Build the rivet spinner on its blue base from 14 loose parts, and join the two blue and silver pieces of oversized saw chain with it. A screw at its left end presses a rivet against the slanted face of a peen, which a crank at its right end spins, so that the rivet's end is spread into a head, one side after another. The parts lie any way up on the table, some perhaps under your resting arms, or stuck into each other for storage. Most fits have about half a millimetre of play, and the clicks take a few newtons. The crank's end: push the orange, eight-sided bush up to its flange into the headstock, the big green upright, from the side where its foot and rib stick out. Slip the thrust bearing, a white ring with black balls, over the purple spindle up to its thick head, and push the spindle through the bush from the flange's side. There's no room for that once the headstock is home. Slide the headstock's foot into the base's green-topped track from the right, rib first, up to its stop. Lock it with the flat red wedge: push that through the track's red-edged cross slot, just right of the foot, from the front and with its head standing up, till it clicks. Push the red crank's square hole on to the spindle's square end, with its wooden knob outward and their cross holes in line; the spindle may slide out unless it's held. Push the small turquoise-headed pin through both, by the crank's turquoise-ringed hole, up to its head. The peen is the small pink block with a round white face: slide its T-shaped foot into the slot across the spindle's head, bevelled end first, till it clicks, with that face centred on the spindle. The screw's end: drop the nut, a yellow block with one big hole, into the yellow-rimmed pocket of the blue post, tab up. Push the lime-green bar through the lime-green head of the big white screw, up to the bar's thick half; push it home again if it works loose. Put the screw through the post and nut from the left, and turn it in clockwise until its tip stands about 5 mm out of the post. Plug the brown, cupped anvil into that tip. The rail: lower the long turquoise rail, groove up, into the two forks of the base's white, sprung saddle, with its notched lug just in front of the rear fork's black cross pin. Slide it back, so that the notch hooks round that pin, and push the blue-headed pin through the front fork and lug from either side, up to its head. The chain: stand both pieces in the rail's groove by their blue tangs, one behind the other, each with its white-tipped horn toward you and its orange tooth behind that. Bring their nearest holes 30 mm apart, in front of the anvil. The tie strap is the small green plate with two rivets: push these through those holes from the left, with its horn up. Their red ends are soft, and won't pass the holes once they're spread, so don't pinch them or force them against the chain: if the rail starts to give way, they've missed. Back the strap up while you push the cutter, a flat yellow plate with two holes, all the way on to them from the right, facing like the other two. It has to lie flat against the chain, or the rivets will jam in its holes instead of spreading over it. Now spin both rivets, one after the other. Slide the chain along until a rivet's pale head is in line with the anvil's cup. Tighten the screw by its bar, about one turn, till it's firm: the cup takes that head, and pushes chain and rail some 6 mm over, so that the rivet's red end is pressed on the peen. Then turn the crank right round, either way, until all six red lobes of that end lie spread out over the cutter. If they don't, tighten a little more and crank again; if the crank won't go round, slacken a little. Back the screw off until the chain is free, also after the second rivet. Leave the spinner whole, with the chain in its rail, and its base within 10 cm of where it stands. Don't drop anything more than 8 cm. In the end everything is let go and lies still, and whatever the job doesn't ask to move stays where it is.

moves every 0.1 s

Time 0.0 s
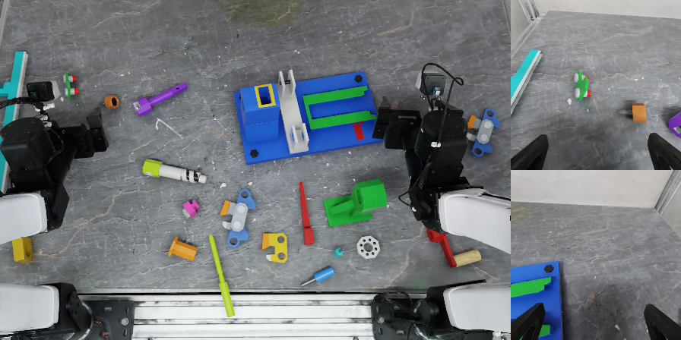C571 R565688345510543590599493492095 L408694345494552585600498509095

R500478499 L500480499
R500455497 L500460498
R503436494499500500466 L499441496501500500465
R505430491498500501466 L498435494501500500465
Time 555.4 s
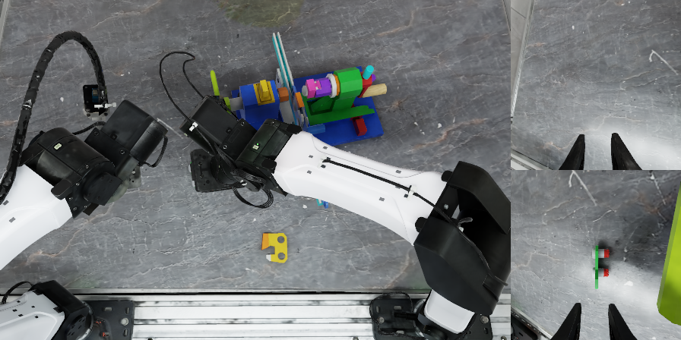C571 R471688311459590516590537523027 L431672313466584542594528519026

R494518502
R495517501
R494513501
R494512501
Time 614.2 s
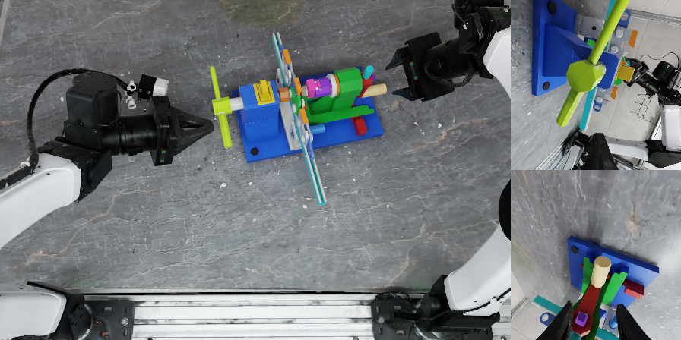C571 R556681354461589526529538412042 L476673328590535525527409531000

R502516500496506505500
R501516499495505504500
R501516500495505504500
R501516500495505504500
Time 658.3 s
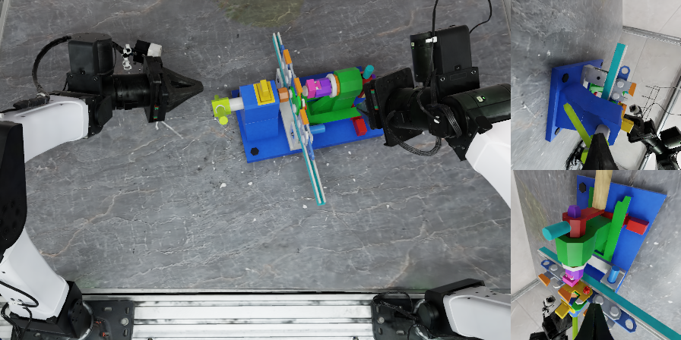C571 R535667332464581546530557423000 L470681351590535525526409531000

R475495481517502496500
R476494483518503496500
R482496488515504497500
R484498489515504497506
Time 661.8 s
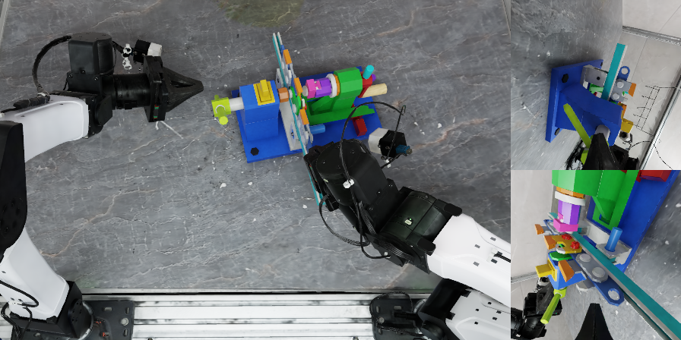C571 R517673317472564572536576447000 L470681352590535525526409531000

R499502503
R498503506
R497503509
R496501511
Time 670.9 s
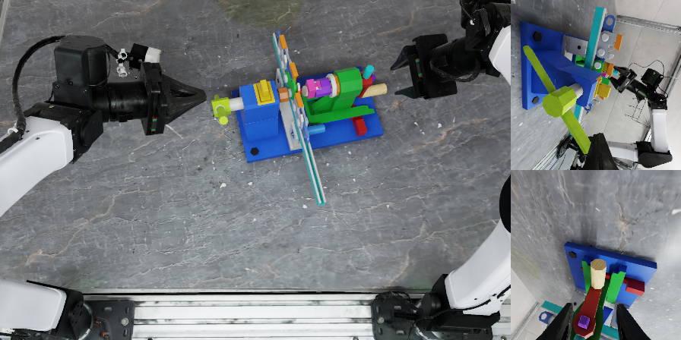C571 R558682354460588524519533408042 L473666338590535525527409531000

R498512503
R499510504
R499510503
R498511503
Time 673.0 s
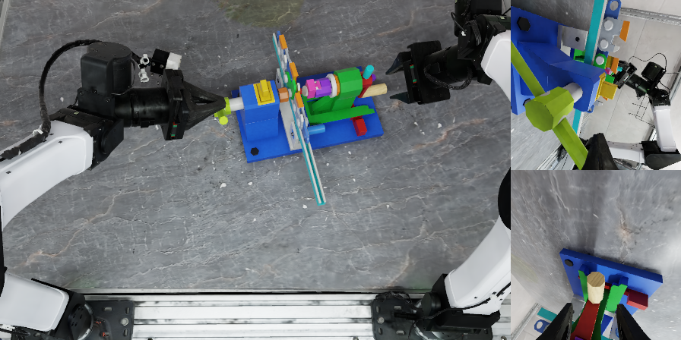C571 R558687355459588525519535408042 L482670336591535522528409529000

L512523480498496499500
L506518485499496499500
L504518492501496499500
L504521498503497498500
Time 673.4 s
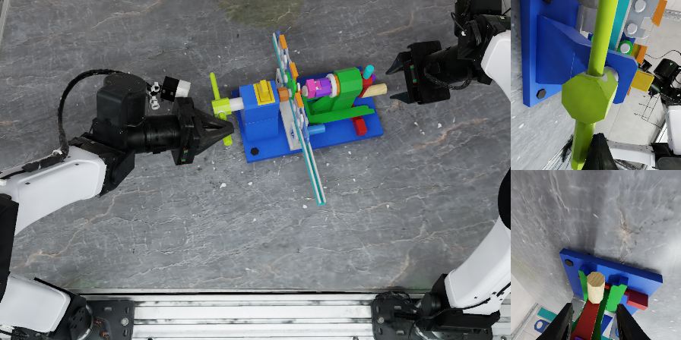C571 R558687355459588525519535408042 L484678329591536523528409531000

L503522500502497498500
L501532507
L500534515
L499526516
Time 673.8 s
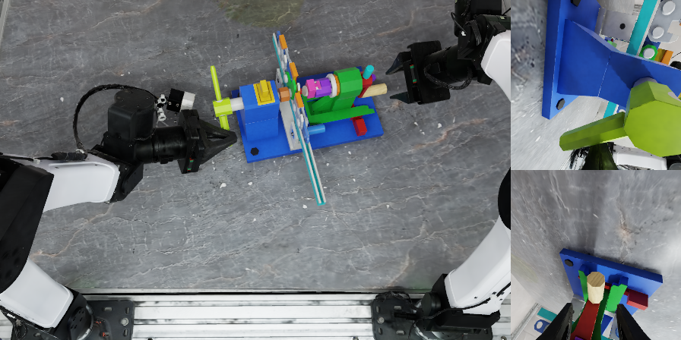C571 R558687355459588525519535408042 L485689329590536523528410532000

L497521524
L494514535503499498500
L495509534503499498500
L494503537503500499500
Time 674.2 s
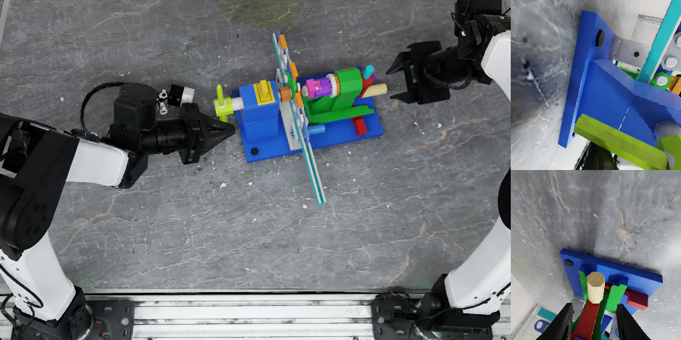C571 R558687355459588525519535408042 L484695337590536525527410533000

L494497537
L495495534
L493493530
L494492523497501500500
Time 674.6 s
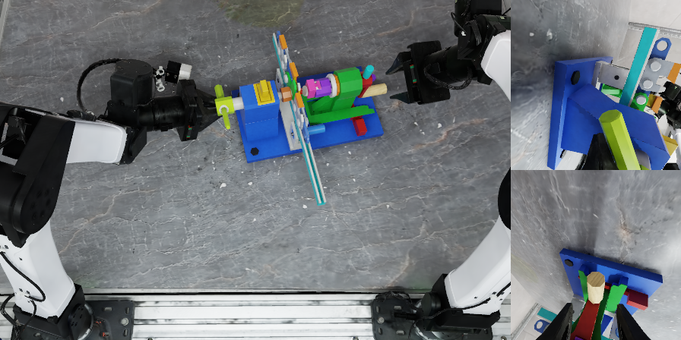C571 R558687355459588525519535408042 L483692348590535527527408529000

L495489520496502500500
L496485518497502499500
L498483511497502499500
L498482507497501499500
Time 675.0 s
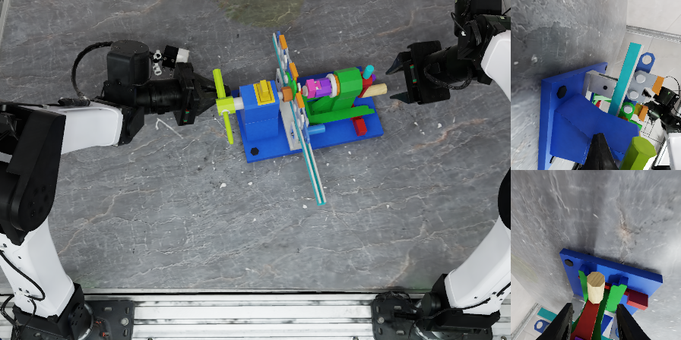C571 R558687355459588525519535408042 L482688353590535526527409530000

L498484505
L498484505
L498484505
L498484505
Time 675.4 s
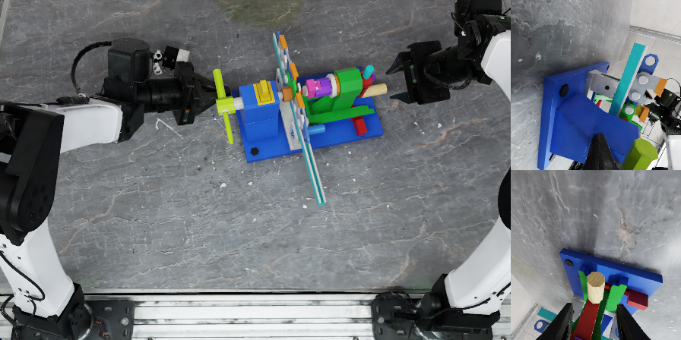C571 R558687355459588525519535408042 L482688353590537525528410533000

L498484505
L499485504
L500489502
L501495500
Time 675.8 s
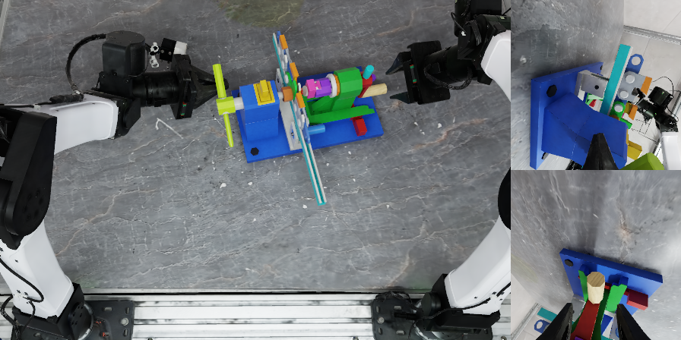C571 R558687355459588525519535408042 L481684354590535525526409531000

hold
L501502499
hold
hold
L501502500
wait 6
L499502500
L499502500
L500502500
L500502500
L500502500
hold
L502486497
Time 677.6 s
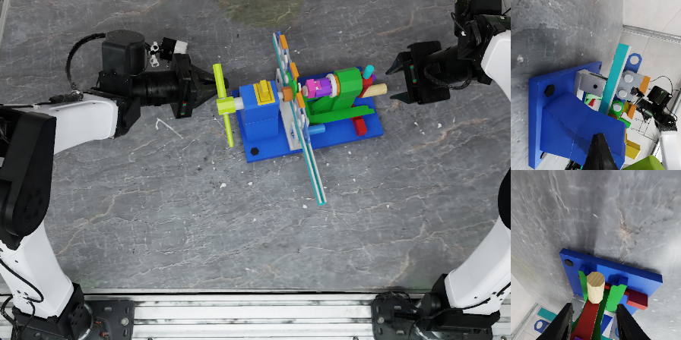C571 R558687355459588525519535408042 L481684354590534525526409531000

L503470494
L505459483
L507450473
L510460469
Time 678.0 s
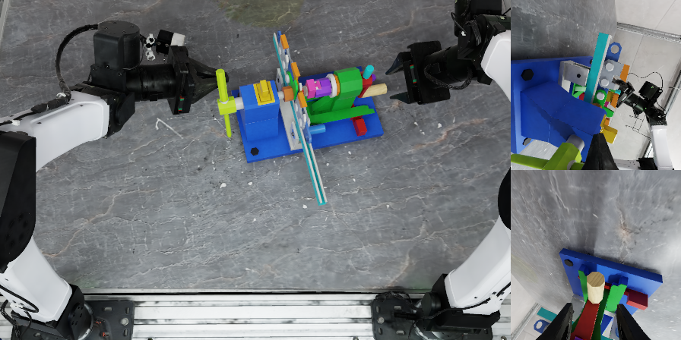C571 R558687355459588525519535408042 L482672351591533526525408529000

L509480467
L505501476496499502500
L502510480495499503500
L502509482496499503500
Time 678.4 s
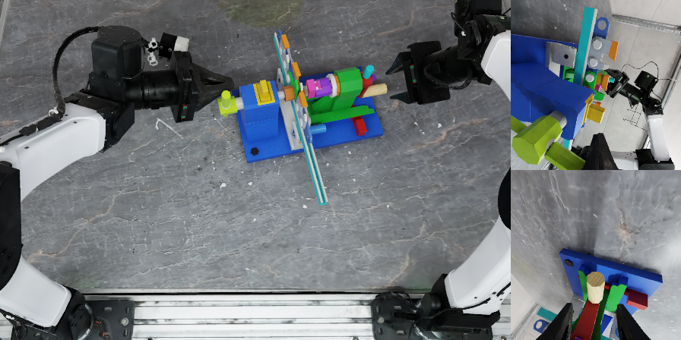C571 R558687355459588525519535408042 L484668345591533525525408529000

L503507480497499503500
L502506483498499502500
L502506484
L502506485
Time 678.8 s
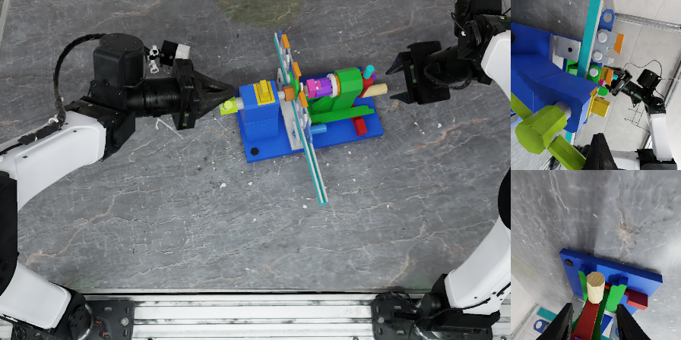C571 R558687355459588525519535408042 L485669342591533525526408530000

L503507484
L504508482
L504509480
L504508482498501501500
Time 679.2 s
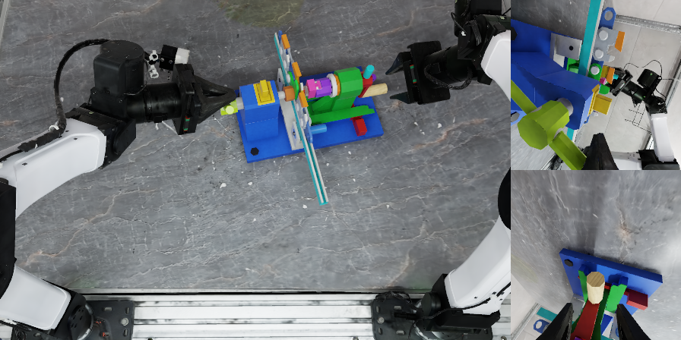C571 R558687355459588525519535408042 L485669340590533527525408530000

L504507484497501501500
L503506488
L502505489
L502505489
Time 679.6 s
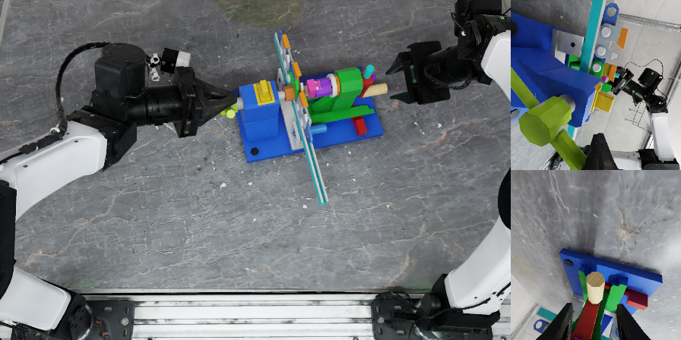C571 R558687355459588525519535408042 L485670339591533526525408531000

L502506489
L502505491
L500504495
L499502499
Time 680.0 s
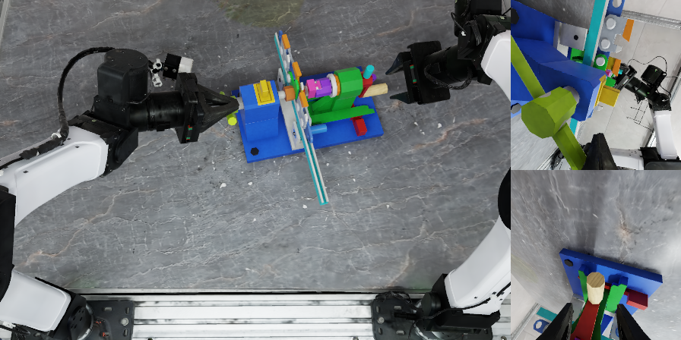C571 R558687355459588525519535408042 L486670337591534525526409531000

L499502499
L499502500
L499502500
L499502500
L499502500
L499502500
L499502500
L499502500
L499502500
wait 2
R496508502
R492514504
R492517505
R490518505
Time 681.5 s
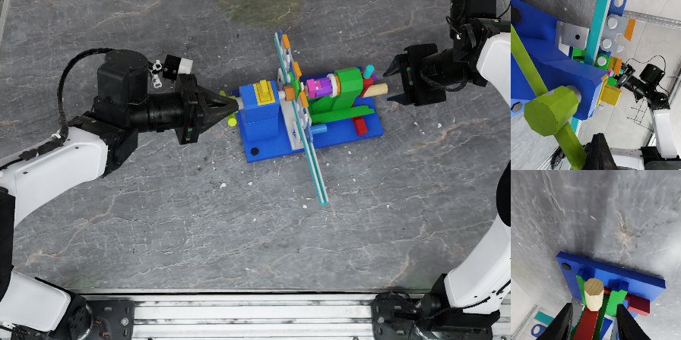C571 R557690355458588524518534408042 L486671336591534525526409531000

R490515505
R491511506
R492510506
R493510505
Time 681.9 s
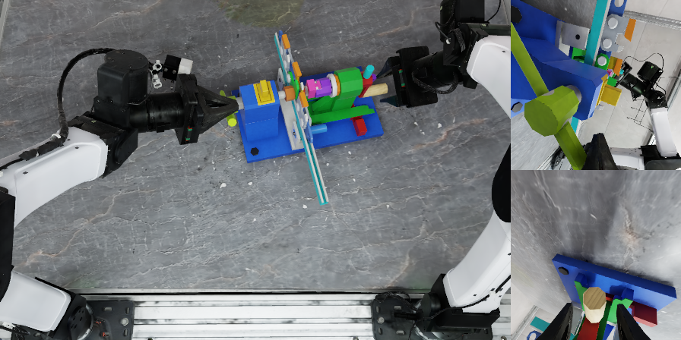C571 R555693356458587524518534408042 L486671336591535525526409532000

R493511504
R494510503
R494509504
R496507503501499499495
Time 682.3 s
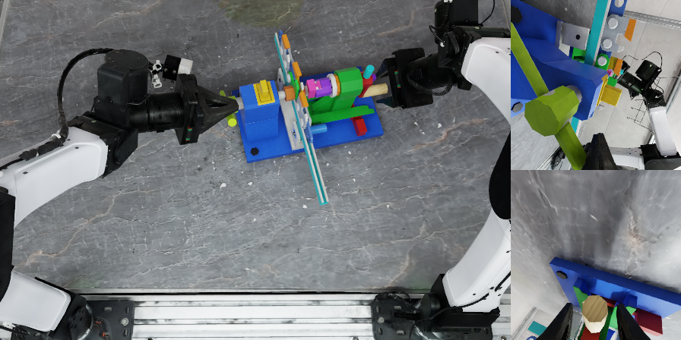C571 R554695357458587525518535408041 L486671336590535525526409532000

R496505502501499499495
R497504501500499499492
R497504501500499499492
R497504501500499500492
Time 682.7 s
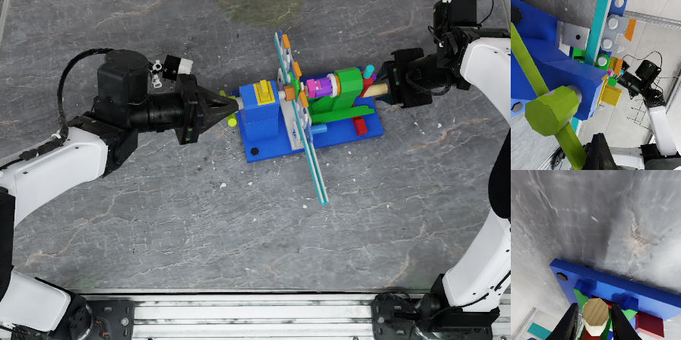C571 R553695357458588525518534408031 L486671336590535525526409532000

R497503501500499500495
R497502501
R498501501
hold
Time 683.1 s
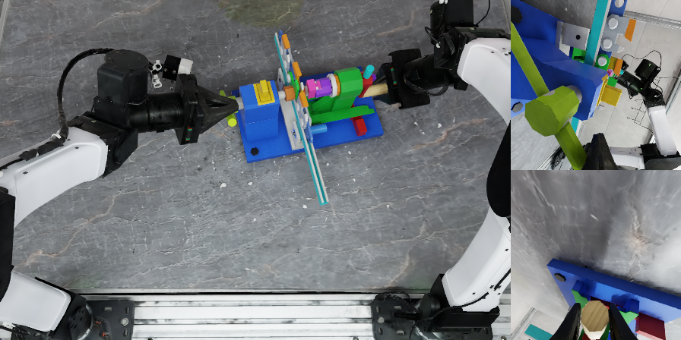C571 R553696357458588524519534408028 L486671336590535525526409532000

hold
R500500500500500500495
R500500500500500500495
R500500500500500500493
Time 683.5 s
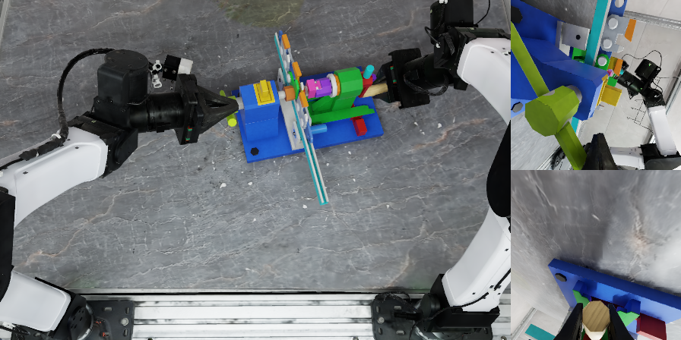C571 R553696357458588524519535408023 L486671336590535525526409532000

R500500500500500500495
hold
hold
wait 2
R500500500500500500495
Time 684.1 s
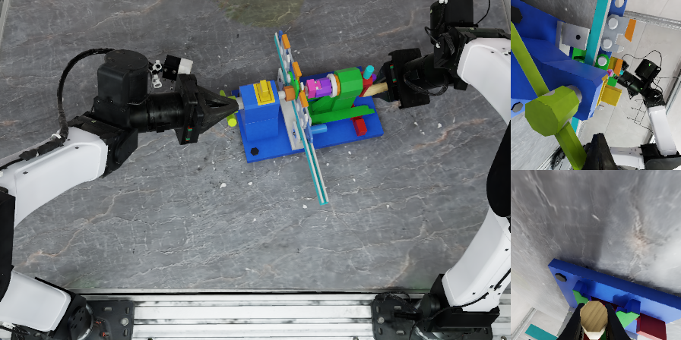C571 R553696357458588524519535408020 L486671336590535525526409532000

R500500500500500500495
R500500500500500500495
R500500500500500500506
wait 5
R503498489 L500501499
R507497478 L500501498
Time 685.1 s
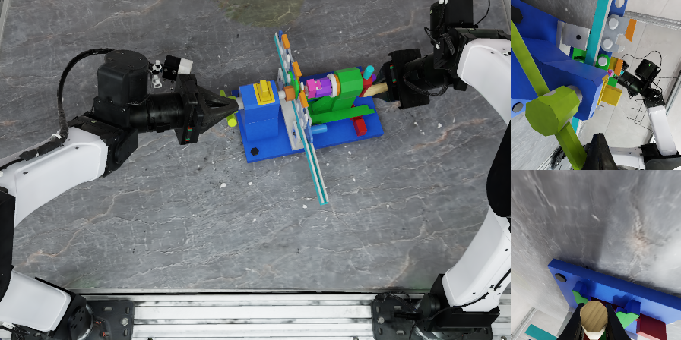C571 R553696357458587525519535408020 L486671336590535525526409532000

R509490469 L500502497
R510483464 L501502497
R508474466 L501501497
R508468469 L502500497
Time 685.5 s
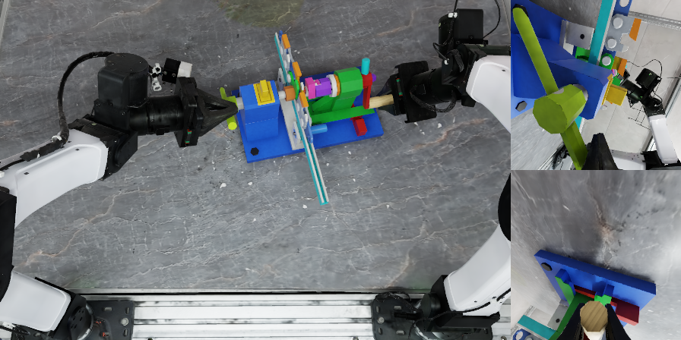C571 R554693349459588525519535408020 L486672336590535525527409532000

R506461475 L502500496
R504456481 L503499496
R502452491 L503498496
R500448500 L504498496
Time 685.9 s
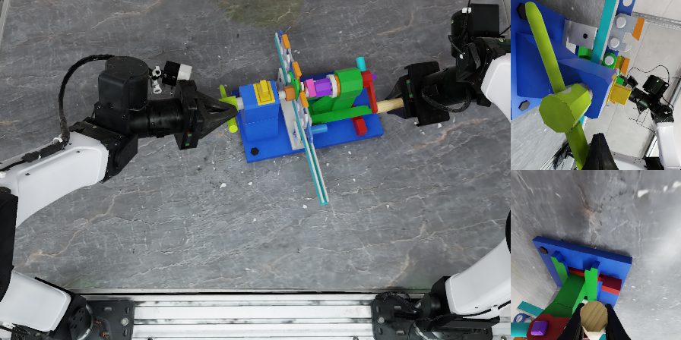C571 R556685344460589521520531407020 L486673335590535525527409532000

R498449510503499502500 L503498495
R496449519505500502500 L503499495
R494455530506501503500 L503499495
R493465537506501503500 L504499494
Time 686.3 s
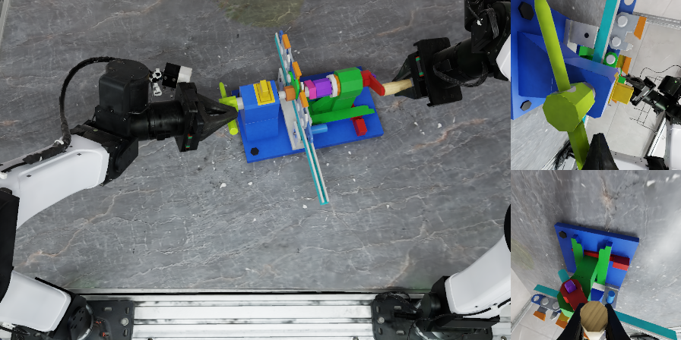C571 R555673347459589520521531407020 L486674334590535526527409531000

R493479540505502502500 L504499495
R492488542504502501500 L504498495
R492498543504502501500 L503497496
R492506543503501501500 L503497496
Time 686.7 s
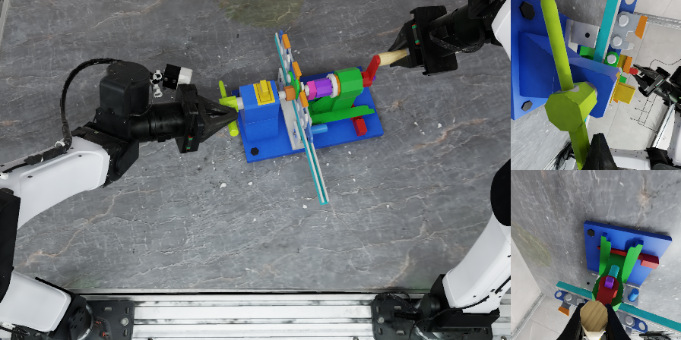C571 R553669359458588523520533408020 L486674334590535526527409531000

R493516536 L503497496
R494523531 L503497496
R496529524 L503497496
R497533519 L503498497
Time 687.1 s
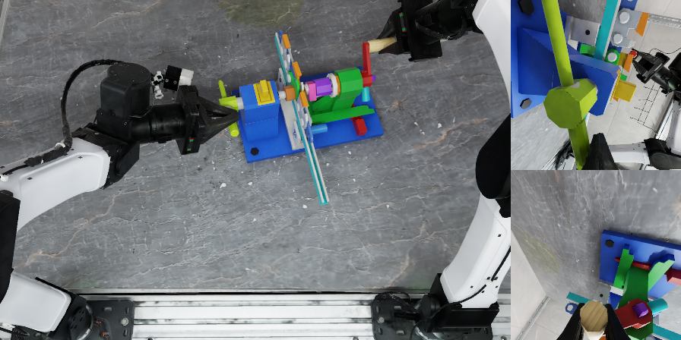C571 R550675368457587524519535408020 L486674333590535525527409532000

R499537510 L502498499
R501540504 L501498500
R503540495 L500498501
R505538489 L500498501
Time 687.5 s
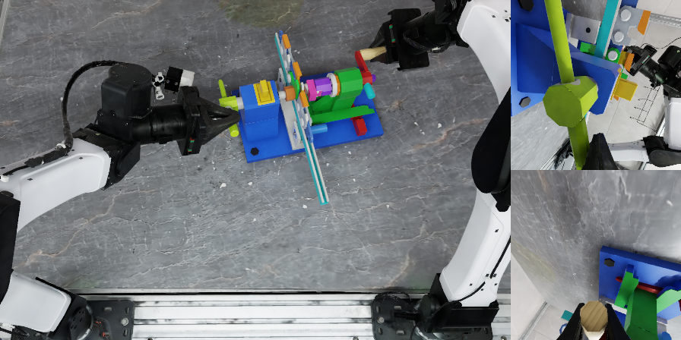C571 R550687369457587525518535408020 L487674333590535525527409532000

R507532482 L500498501
R507519482 L500498501
R507505490506499499500 L500498501
R505499498507499499500 L500498501
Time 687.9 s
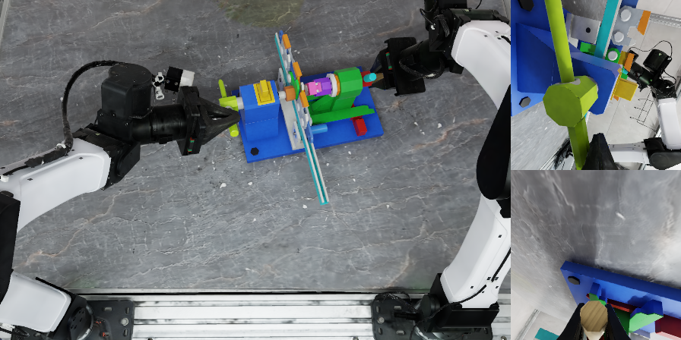C571 R551696362457588521517531406020 L487674333590535525527409532000

R505499496506499499500 L500498501
R505499495504499499500 L500498501
R506499492503499498500 L500498501
R506499491502499498500
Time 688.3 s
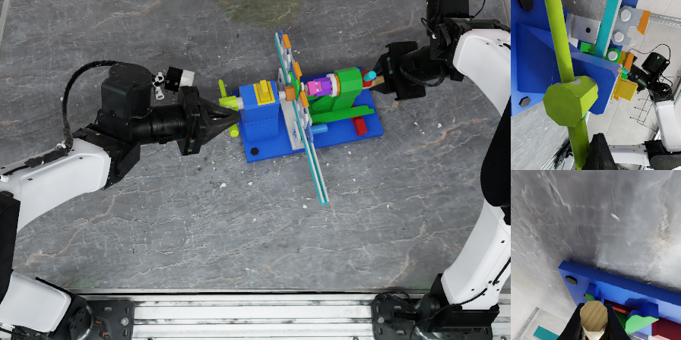C571 R551696361457587524517534407020 L487674333590535525527409532000

R507500489
R507500488
R507500487
R506500489
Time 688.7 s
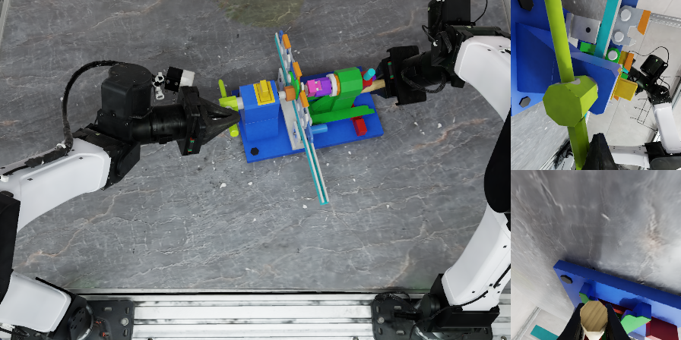C571 R552696359457587526517535408020 L487674333590535525527409532000

R505500490
R505499492
R506499492
R506499491
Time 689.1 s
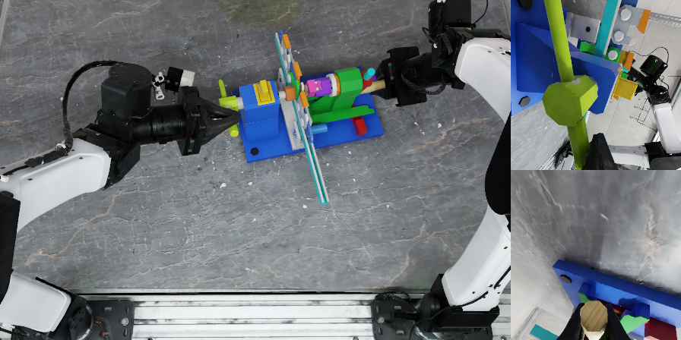C571 R552696359457587526517536408020 L487674333590535525527409532000

R505499491
R504499493
R503499495
R503499497
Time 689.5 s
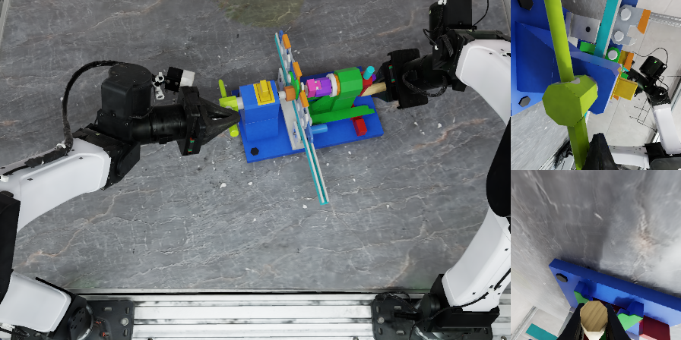C571 R552697358458587525519536408020 L487674333590535525527409532000

R501499497
R501499498
hold
hold
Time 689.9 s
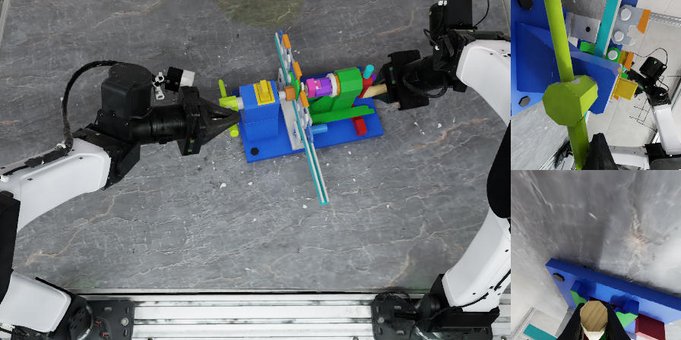C571 R552697357458588524519535408020 L487674333590535525527409532000

R500499501
hold
R500499502
R500499502
hold
R500499501
R500498502
hold
hold
R500499501
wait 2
R503496490 L501501499
R505494478 L501502498
R507486470 L501503497
R507480469 L501505496
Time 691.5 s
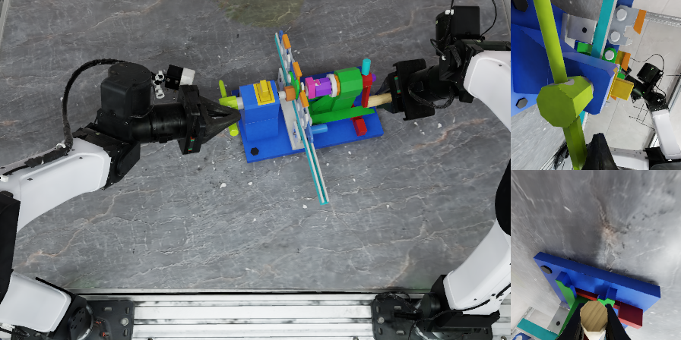C571 R554694350459588524519534408020 L487673333591534525526408531000

R505473476 L501507495
R504469480 L500509494
R502465488 L500511494
R500462493 L499513493
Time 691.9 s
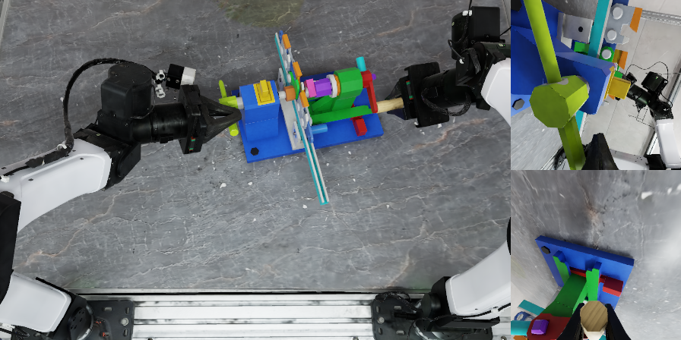C571 R556686344460588524520534408020 L487673333591533525525408529000

R498460504 L499514493497500502500
R497458511 L499515493497499502500
R495461520 L499515493497499502500
R493466527501500503500 L500516493497499502500
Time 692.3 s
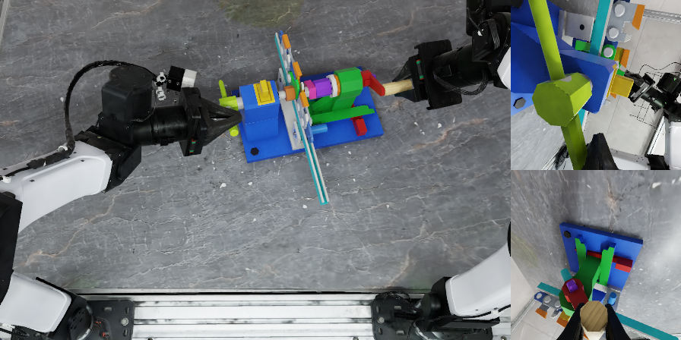C571 R555672347460588526521536409020 L487673332591533525525408529000

R491481531498501503500 L499516494497499502500
R491489532497501503500 L499516494497499502500
R490496536499502503500 L499517494496499502500
R490502541501502502500 L499517494496499502500
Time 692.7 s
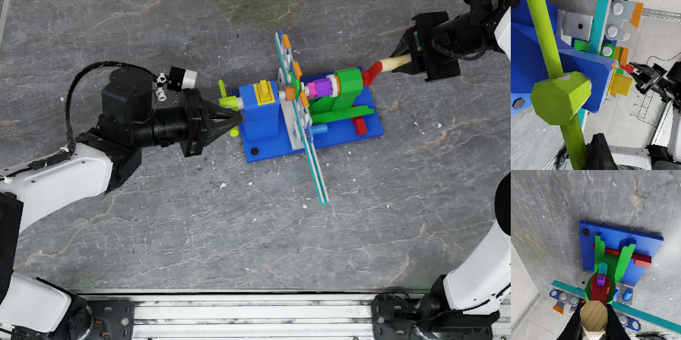C571 R553669356459588523521534408020 L488673332591532525525407527000

R491512541501502502500 L498517495496499502500
R492520541 L498517495495499503500
R493529534 L498517495495499503500
R494537530 L498517495495499503500
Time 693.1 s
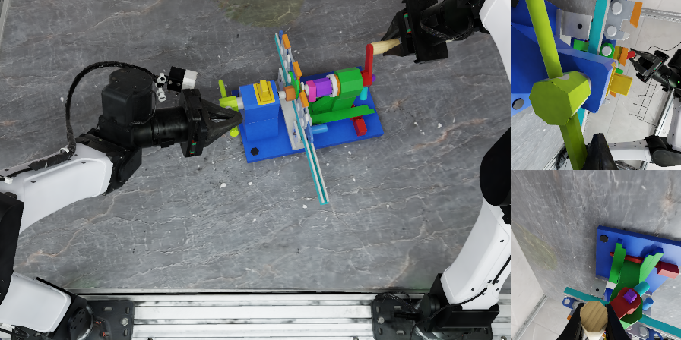C571 R551672366458587524520535408020 L488673332591532526525407527000

R496544522 L498517495495499503500
R498551515 L499515496495499502500
R500554504 L499512497496499502500
R503555495 L499508499497499501500
